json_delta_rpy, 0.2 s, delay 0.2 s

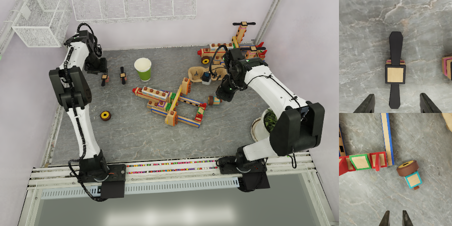R 280 -227 147, 20 16 -97, 85 -51 9, 15. L 513 346 79, 23 -1 -97, -2 -100 0, 51. Camera -163 7 844, 47 -1 -88, -6 -100 -2

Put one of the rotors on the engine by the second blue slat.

{"right": {"position": {"x": 0.4, "y": 0.1, "z": 0.1}}, "left": {"position": {"x": 1.6, "y": 0.4, "z": -3.8}, "rotation": {"roll": -0.2, "pitch": 0.1, "yaw": -0.3}}}
